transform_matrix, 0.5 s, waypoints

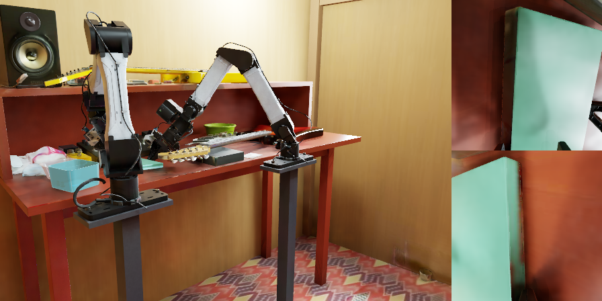R 363 21 12, 22 69 -69, 6 -71 -70, 0. L 349 138 40, 27 -48 -84, 19 -82 53, 42. Camera -748 692 312, 71 -67 -21, -68 -73 0
right matrix: 0.974 0.062 0.216 0.363 -0.108 -0.715 0.691 0.021 0.197 -0.697 -0.690 0.012; gripper: 0.000
left matrix: 0.944 0.194 0.268 0.349 0.305 -0.825 -0.476 0.138 0.128 0.531 -0.837 0.040; gripper: 0.042

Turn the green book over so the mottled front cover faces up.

right matrix: 0.978 0.068 0.195 0.351 -0.091 -0.705 0.703 0.029 0.185 -0.706 -0.684 0.016
left matrix: 0.949 0.094 0.300 0.363 0.259 -0.775 -0.576 0.116 0.179 0.625 -0.760 0.066; gripper: 0.041
